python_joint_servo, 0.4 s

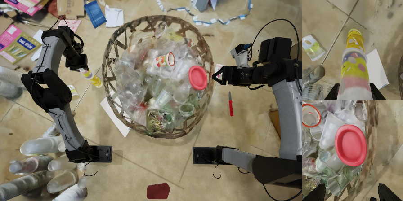R joints -7 87 85 -71 -24 -4, 328 -283 412, 33 37 -87, 8 -93 -36, 74. L joints 10 140 125 -79 -1 0, 448 390 232, -8 0 -100, 17 -99 -2, 42. Camera 82 2 964, 25 1 -97, 1 -100 -1
right.servo_j([-0.122, 1.512, 1.483, -1.231, -0.418, -0.077])
right.gripper.move(0.074)
left.servo_j([0.171, 2.452, 2.178, -1.381, -0.013, 0.002])
left.gripper.move(0.042)

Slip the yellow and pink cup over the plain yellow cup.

left.servo_j([0.172, 2.488, 2.174, -1.373, -0.008, 0.003])
left.gripper.move(0.041)
